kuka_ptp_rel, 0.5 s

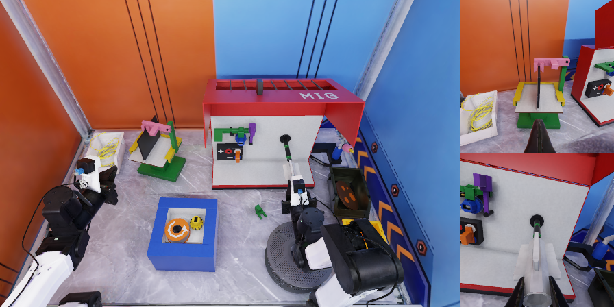R joints 10 91 10 81 10 -11, 360 -270 156, 100 1 0, 1 -98 18, 25. L joints 3 52 26 22 18 2, 338 268 257, 96 -26 -8, -26 -97 -1, 0. Camera -127 -58 873, 65 -1 -76, -1 -100 0

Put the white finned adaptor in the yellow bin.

R: PTP_REL {A1 -4.92, A2 -19.55, A3 -0.95, A4 -20.83, A5 -1.07, A6 6.68}
R: GRIP(13.8)
